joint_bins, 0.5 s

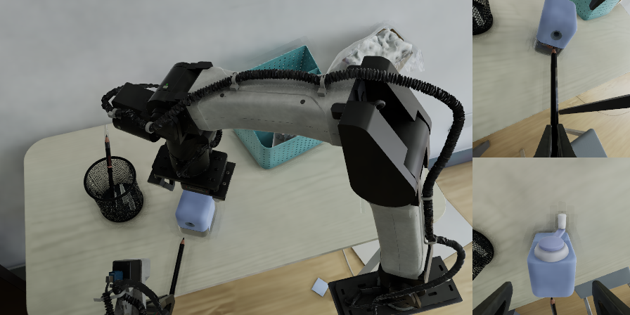R joints 53 113 92 -69 0 81, 223 -12 102, 0 0 -100, -47 -88 0, 79. L joints -106 70 21 -16 -47 -82, 58 66 66, 62 -49 -61, -34 -87 35, 6. Camera -119 1 739, 52 -13 -85, -23 -97 1

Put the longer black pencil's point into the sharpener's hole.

132 132 109 149 128 123 217 135 133 135 128 127 126 0
